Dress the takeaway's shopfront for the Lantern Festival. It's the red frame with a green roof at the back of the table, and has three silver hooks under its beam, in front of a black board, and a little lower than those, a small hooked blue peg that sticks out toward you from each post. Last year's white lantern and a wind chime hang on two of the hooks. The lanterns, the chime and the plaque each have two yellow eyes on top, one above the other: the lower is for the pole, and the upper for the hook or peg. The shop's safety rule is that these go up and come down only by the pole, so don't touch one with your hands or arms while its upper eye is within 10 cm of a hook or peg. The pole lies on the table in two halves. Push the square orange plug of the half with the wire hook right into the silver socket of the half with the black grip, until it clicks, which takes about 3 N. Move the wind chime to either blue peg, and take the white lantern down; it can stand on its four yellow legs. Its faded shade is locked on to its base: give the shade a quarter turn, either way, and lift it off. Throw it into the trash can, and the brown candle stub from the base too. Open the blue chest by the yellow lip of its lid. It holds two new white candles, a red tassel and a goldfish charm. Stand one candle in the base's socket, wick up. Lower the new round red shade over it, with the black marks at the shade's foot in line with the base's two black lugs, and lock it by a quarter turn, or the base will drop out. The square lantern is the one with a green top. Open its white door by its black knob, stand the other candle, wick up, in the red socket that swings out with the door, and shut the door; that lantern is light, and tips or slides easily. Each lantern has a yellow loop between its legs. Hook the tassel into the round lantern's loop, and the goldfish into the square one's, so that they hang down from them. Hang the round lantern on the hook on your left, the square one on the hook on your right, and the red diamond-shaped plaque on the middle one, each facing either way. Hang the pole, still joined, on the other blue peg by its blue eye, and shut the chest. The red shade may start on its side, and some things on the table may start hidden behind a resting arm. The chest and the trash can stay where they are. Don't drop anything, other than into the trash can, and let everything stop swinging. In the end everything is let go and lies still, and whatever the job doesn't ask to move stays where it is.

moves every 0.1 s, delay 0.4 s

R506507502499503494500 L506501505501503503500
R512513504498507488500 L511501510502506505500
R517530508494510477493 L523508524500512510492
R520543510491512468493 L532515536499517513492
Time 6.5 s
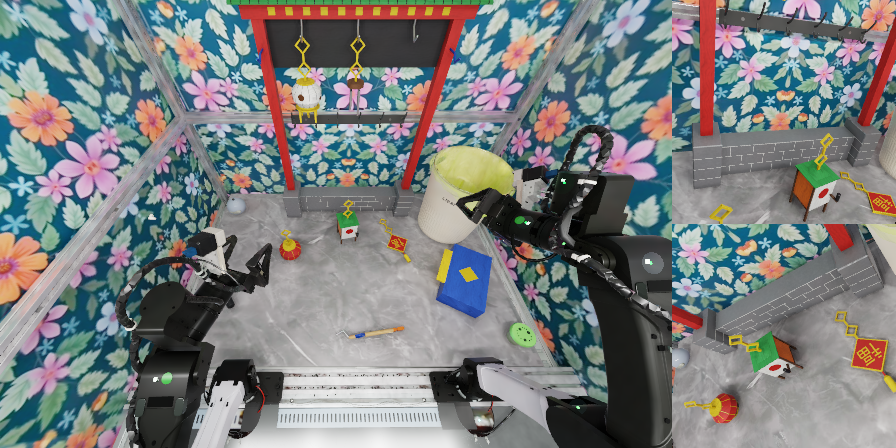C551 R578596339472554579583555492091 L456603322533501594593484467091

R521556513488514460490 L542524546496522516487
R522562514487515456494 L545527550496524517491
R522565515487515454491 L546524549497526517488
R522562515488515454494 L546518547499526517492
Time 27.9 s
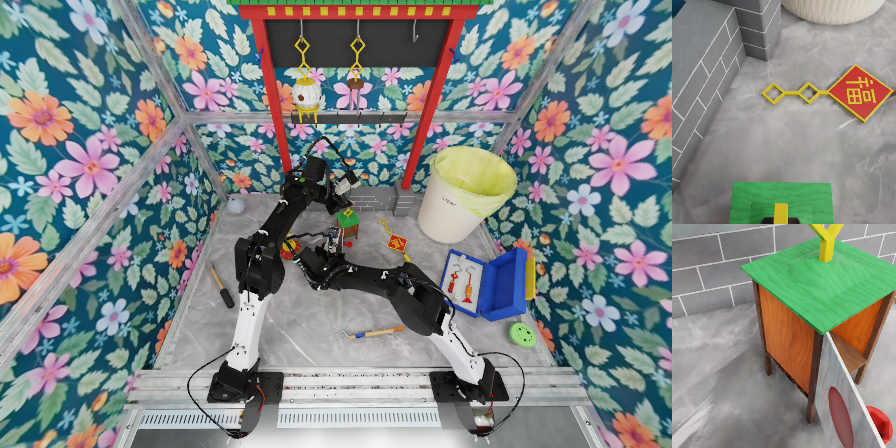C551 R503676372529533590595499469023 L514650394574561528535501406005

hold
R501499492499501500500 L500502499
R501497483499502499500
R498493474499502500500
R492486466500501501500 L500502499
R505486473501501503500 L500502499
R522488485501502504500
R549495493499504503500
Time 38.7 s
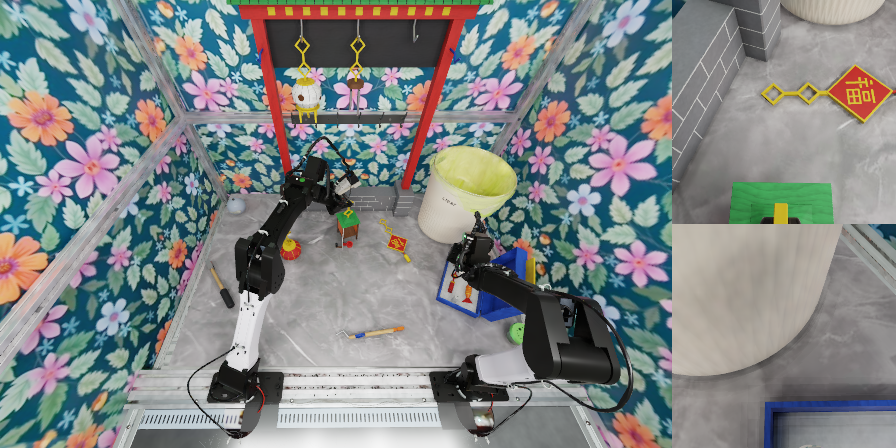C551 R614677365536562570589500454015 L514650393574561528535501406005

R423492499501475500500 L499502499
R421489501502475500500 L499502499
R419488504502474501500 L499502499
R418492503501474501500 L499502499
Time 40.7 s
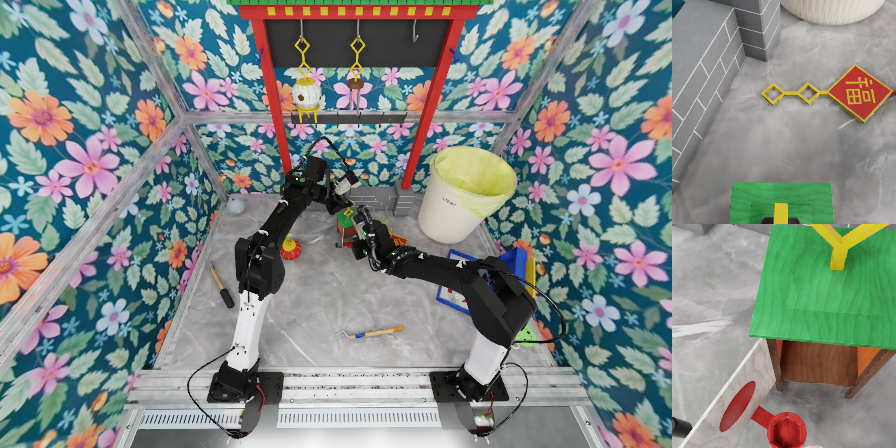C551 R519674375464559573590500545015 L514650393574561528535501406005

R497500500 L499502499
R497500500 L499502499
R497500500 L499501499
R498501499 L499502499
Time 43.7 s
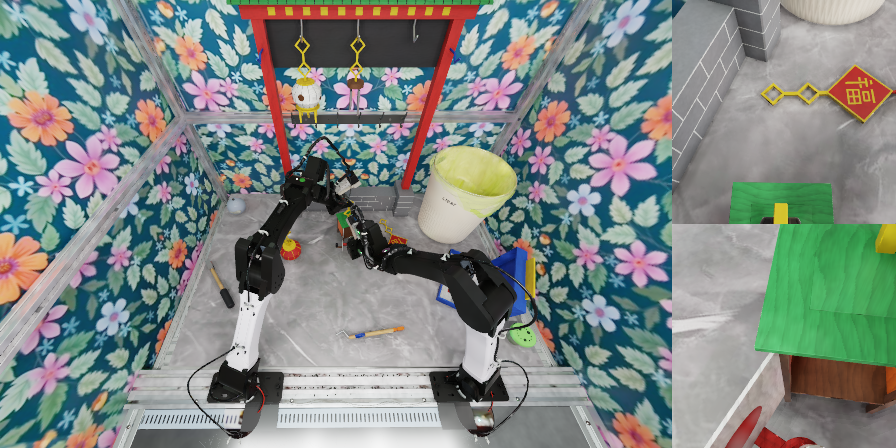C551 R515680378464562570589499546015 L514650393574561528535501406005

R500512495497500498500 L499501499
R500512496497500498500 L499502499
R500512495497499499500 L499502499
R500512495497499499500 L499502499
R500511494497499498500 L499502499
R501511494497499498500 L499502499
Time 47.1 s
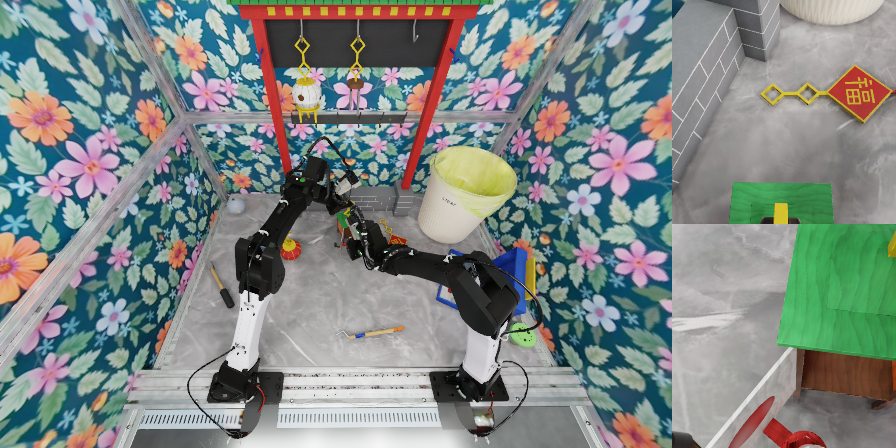C551 R515679376463562569588500548015 L514650393574561528534501406005

R499497501 L498501499
R499498501 L498502499
R499498501 L498502499
R499498501 L498502500
L498502499
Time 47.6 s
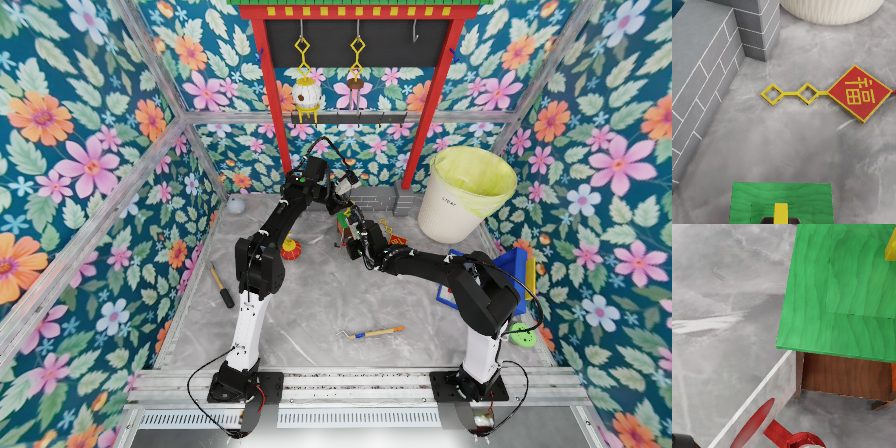C551 R515678376462561570588500547015 L514650393574561528534501406005

L498502499
L498502499
L498501499
R500504499 L498502500
R500507499499499499500 L498502500
R500510499499499498500 L498502500
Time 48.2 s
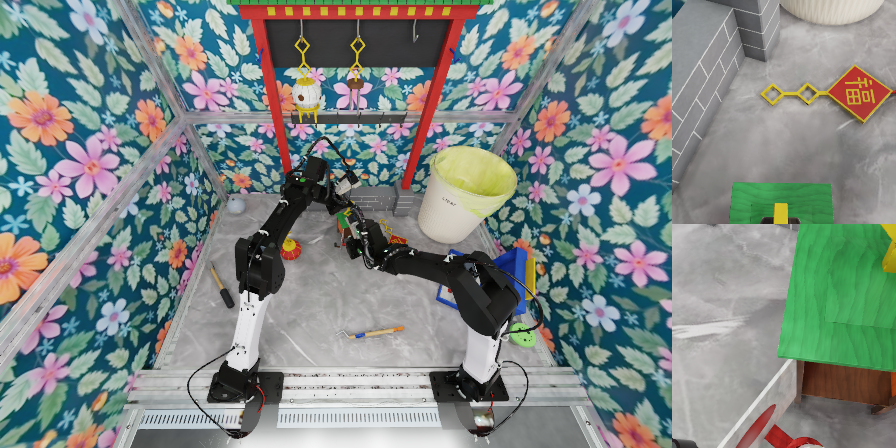C551 R514677376462561570588501547015 L514650393574561528534501406005

R500513499498499498500 L498502499
R500516500498499498500 L498502499
R500518500497499497500 L498501499
R500521500497499497500 L498501500
R500523500496499497500 L498502499
R501525499496499496500 L498501499
R501525499496500496500 L498501499
R501524498496499497500 L498502499
R501523498496499497500 L498502500
R501523498496499497500 L498502499
R501523498496499497500 L498501499
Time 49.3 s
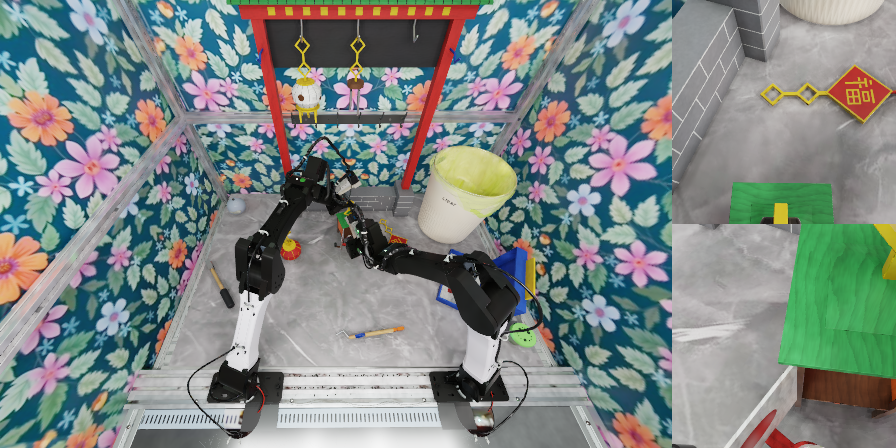C551 R514677377462560570588501547015 L514650393574561528534501406005

R501520498497499497500 L498501499
R500513499 L498502500
R500505499 L498502500
R500504499 L498501499
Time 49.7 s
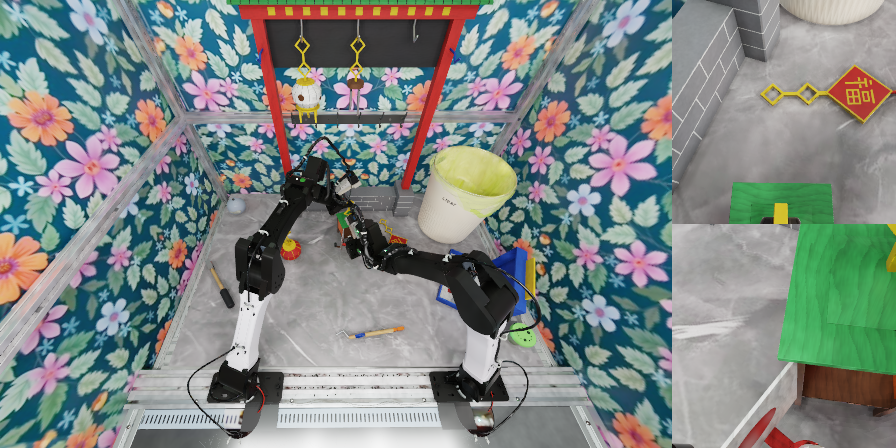C551 R514679377463561569588500547015 L514650393574561528534501406005

R500503499 L498501499
R501503499 L498502500
R501503499 L498502499
R501503499 L498501499
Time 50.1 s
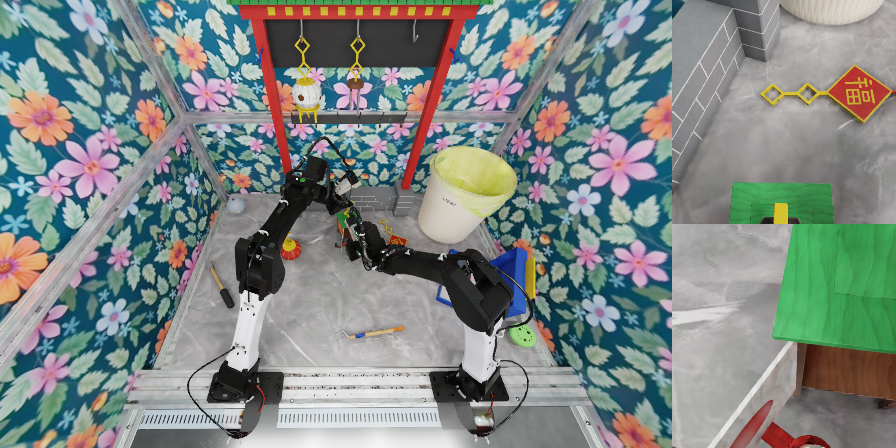C551 R514682377464563568588500547015 L514650393574561528534501406005

R501503499 L498502500
R501503499 L498502500
R501503499 L498501499
R501503499 L498502499
R501503499 L498502500
R501503499499500500514 L498502499
R501503499499500500511 L498501500
R501502499499501500506 L498502499
R500497499 L498502499
R499495499 L498502500
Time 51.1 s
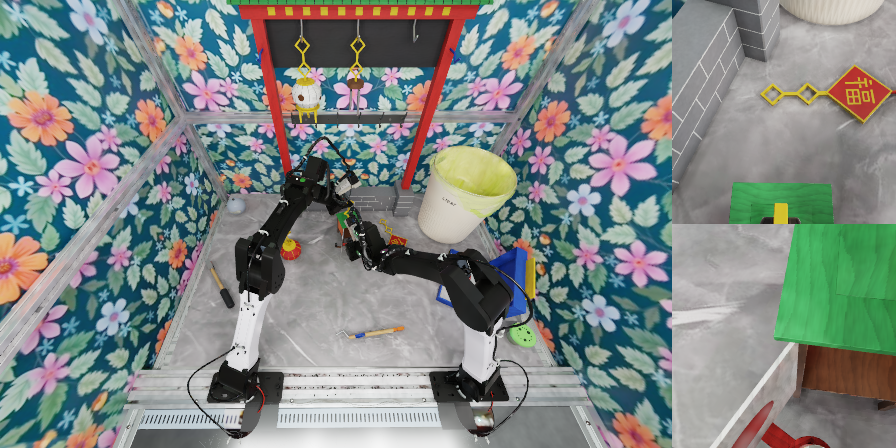C551 R514682377463563568588499548017 L514650393574561528534501406005

R499495499 L498501499
R499495499 L498501500
R499496499 L498502500
R499496499 L498501499
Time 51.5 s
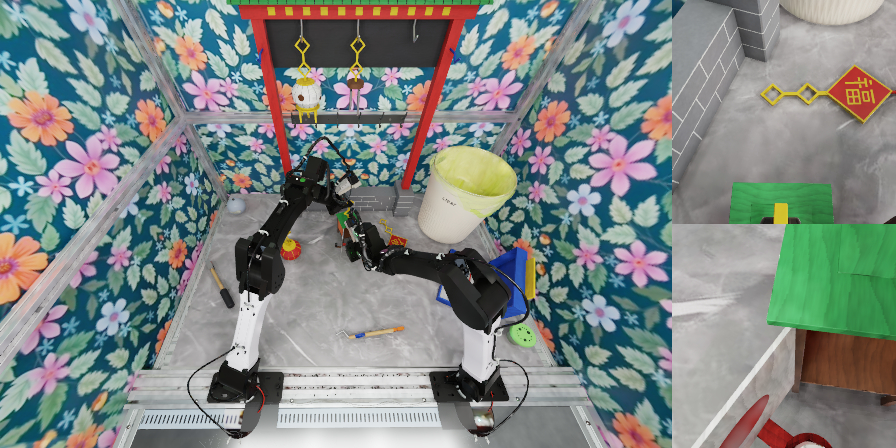C551 R515684377464564568588499548026 L514650393574561528534501406005

R500496500 L498501499
R500496500 L498502499
R500496500 L498501500
R500496500 L498501500
R501495501 L498501500
R501495501 L498501500
R500495501 L498502499
R500496500 L498501499
R500496501 L498502500
R500497501 L498502500
L498502499
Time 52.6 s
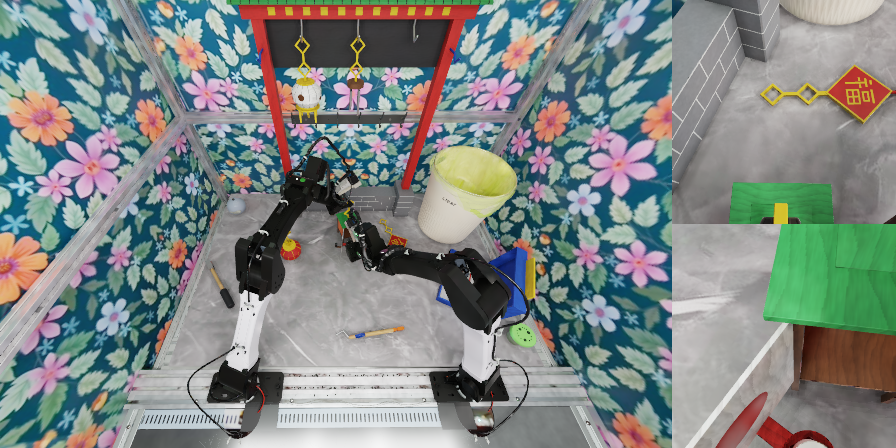C551 R515684376464565567588500547026 L514650393574561528534501406005

L498502499
L498502500
R503496495 L498502500
R507491491500501499500 L498502499
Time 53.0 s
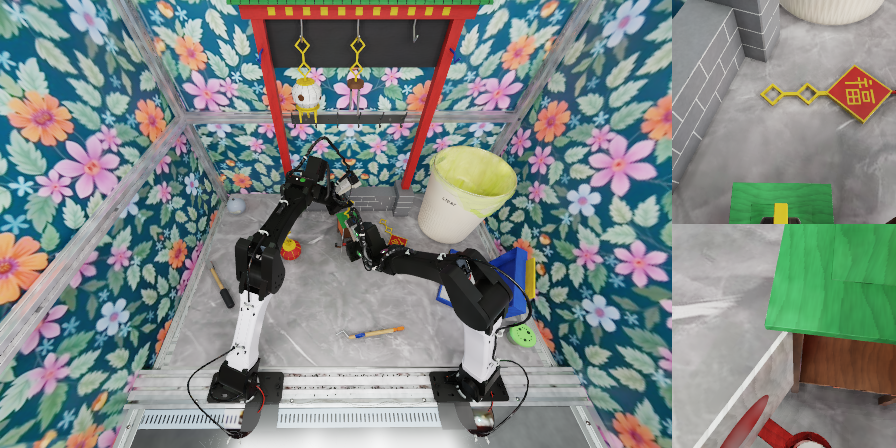C551 R515683376464564568588500547026 L514650393574561528534501406005

R515481486502506499500 L498501500
R520472485504512500500 L498502499
R520477476509526502488 L498501499
R518486468513537503488 L498502500
R512502462515543501485 L498502500
R510508463516546500491 L498501499
R498501480517546498490 L498502499
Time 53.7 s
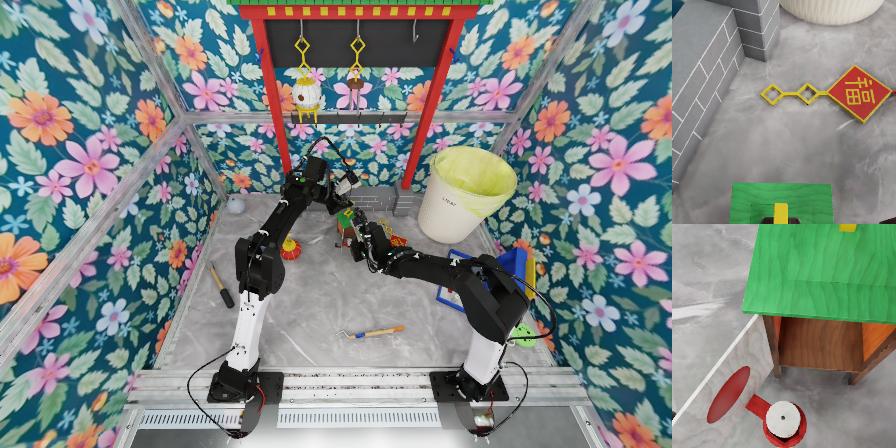C551 R520676373469562573592498540023 L514650393574561528534501406005

R488502493516545495500 L498502500
R472495511514538496500 L498501499
R468492516513531496500 L498501500
R474494515509522497500 L498502499
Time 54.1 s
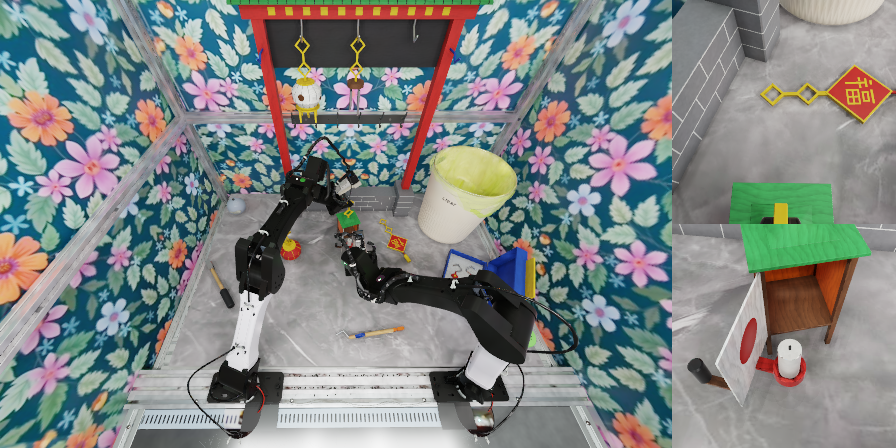C551 R518673359495551586600496508001 L514650393574561528534501406005

R479500513506514497500 L498502499
R494510503502508494500 L498502500
R502515498500504492500 L498501500
R505518495499503491500 L498502499
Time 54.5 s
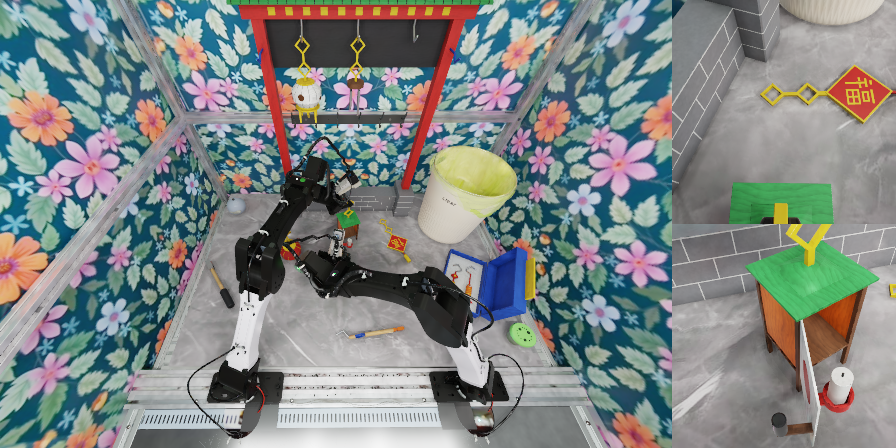C551 R502668363522539589597504474000 L514650393574561528534501406005

R503517496499502492500 L498501499
R502517497499501493500 L498501500
R500517497499501493500 L498502500
R500515498499500494500 L498501500
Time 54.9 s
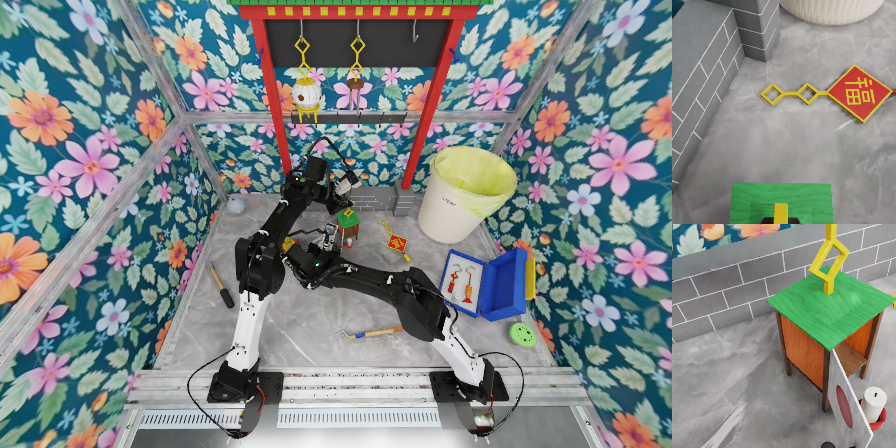C551 R498665366529536589594508467000 L514650393574561528534501406005

R500510498499500496500 L498501499
R501502499 L498501499
R501498500 L498502500
R501498501 L498502499
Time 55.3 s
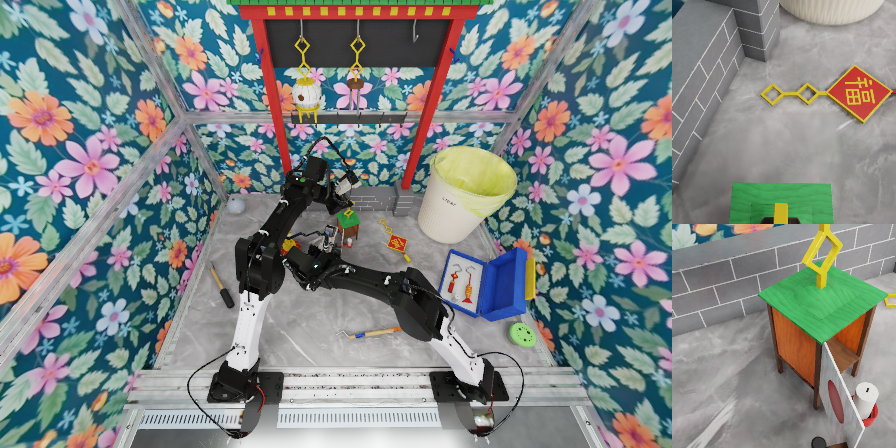C551 R499668365531535588594504466000 L514650393574561528534501406005

R500498501 L498501499
L498502500
L498501500
L498502500
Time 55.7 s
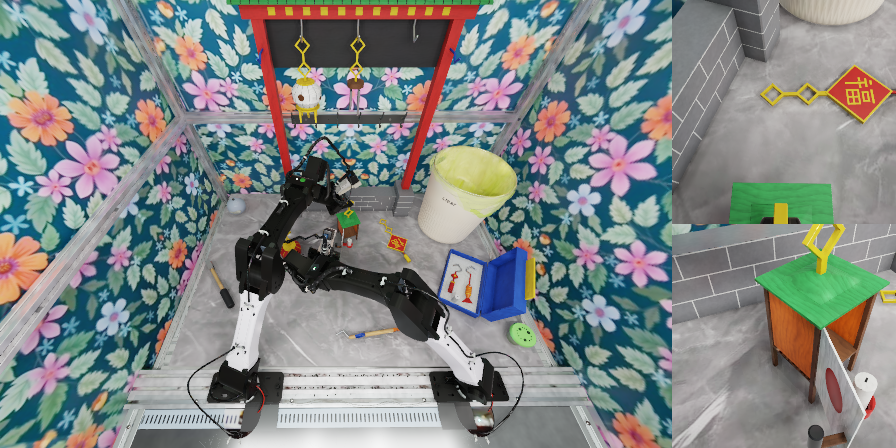C551 R499670365532535588594501466000 L514650393574561528534501406005

L498501500
L498501500
L498501500
R502499511502499502500 L498502500
R503500521503498503500 L498502500
R508504527503496502500 L498502500
R514502531503494503500 L498501500
R514494524503489504500 L498502500
R510485516503485506500 L498502499
R514484516503480505500 L498502499
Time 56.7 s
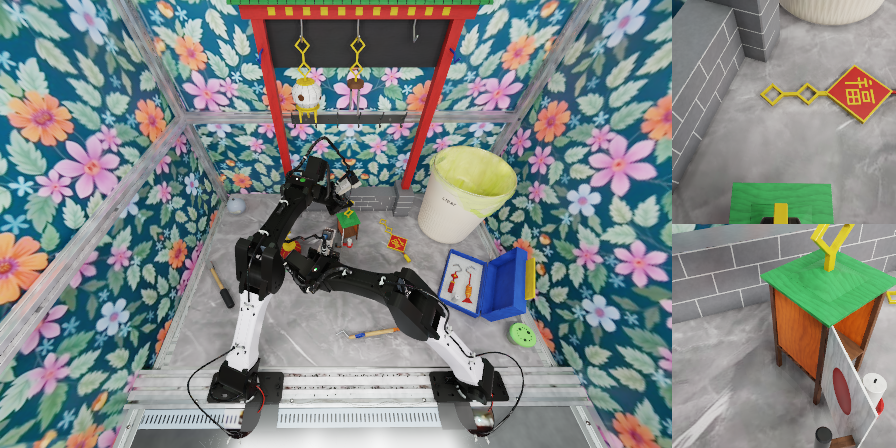C551 R499672367531533589594500467000 L514650393574561528534501406005

R514484517504475505500 L498502499
R511486514503469503500 L498502499
R502487510503463502500 L498502499
R498489509503460502500 L498502499
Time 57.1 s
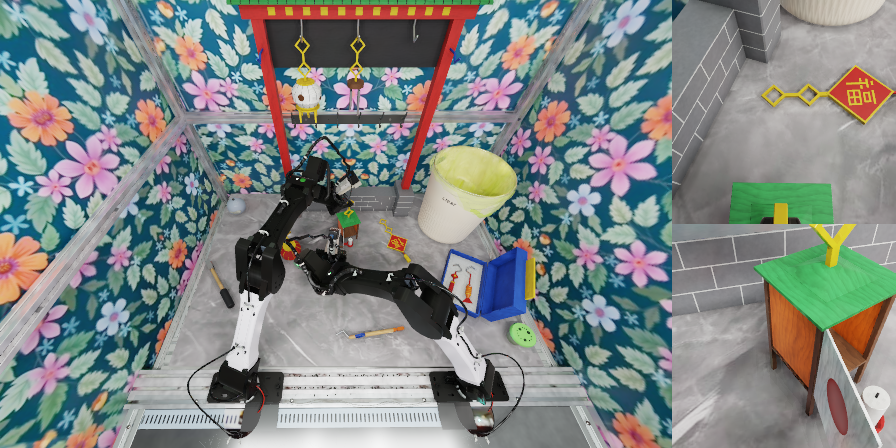C551 R504674370523533592597498476000 L514649394574561528534502406005

R497491509502459501500 L498502499
R496493509502460501500 L498502499
R495495507501459500500 L498502499
R493496505501459500500 L498502499
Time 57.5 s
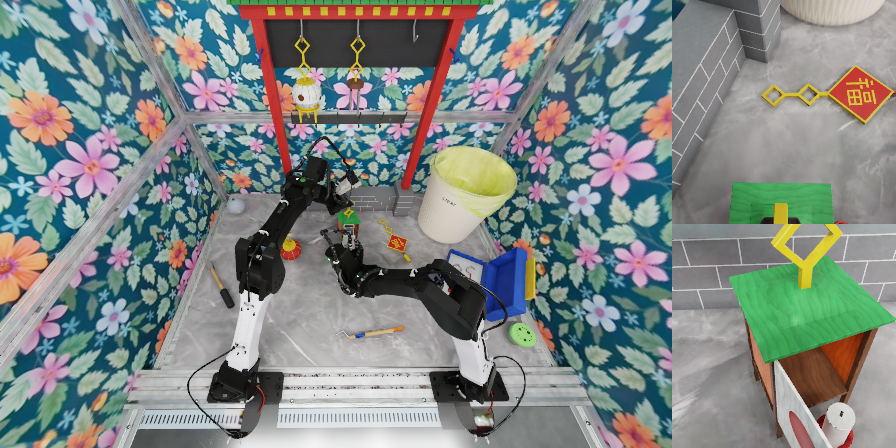C551 R513674373502534594600497499000 L514649394574561528534502406005

R492498503500459500500 L497502499
R492498504500462500500 L497502499
R493499503500464500500 L497502499
R493499504500471500500 L497502499
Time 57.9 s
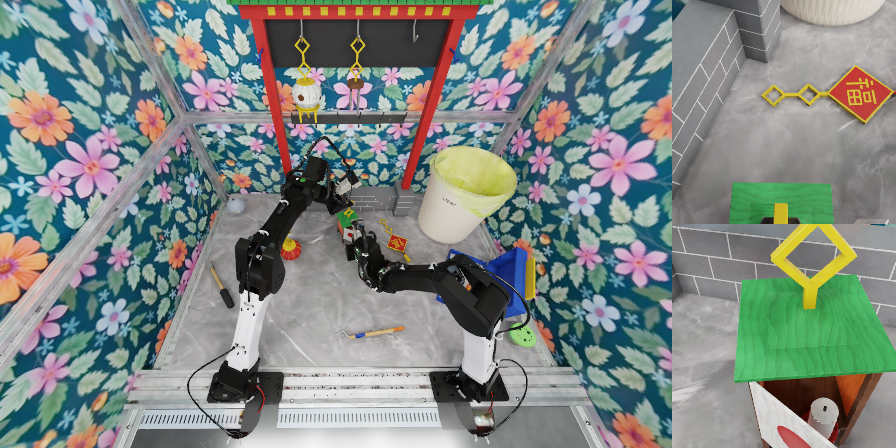C551 R518674379474535590596497529000 L514649394574561528534502406005

R492499506500477501500 L497502499
R490499506501482501500 L498502499
R492499506501486502500 L497502499
R493499503501489502500 L497502499
